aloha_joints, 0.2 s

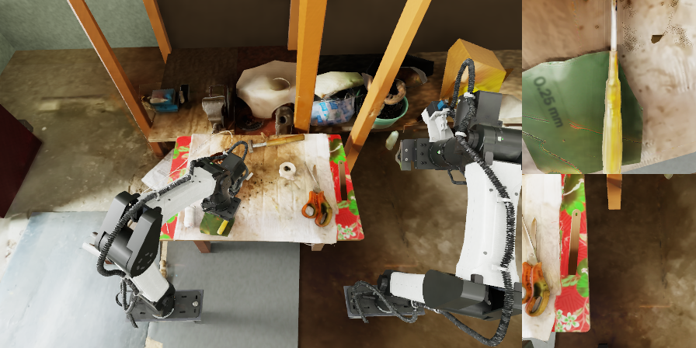R joints -13 76 98 -83 -6 -10, 277 -355 322, 50 0 -87, -2 -100 -1, 94. L joints -33 99 67 -57 0 -8, 251 145 65, 0 0 -100, -43 -91 0, 35. Camera -114 24 916, 51 0 -86, -2 -100 -2
[-0.584, 1.733, 1.162, -1.003, -0.003, -0.144, 0.37, -0.235, 1.334, 1.716, -1.445, -0.113, -0.180, 1.00]

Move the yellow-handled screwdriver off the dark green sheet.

[-0.586, 1.756, 1.121, -0.943, -0.003, -0.148, 0.36, -0.235, 1.334, 1.716, -1.445, -0.113, -0.180, 1.00]
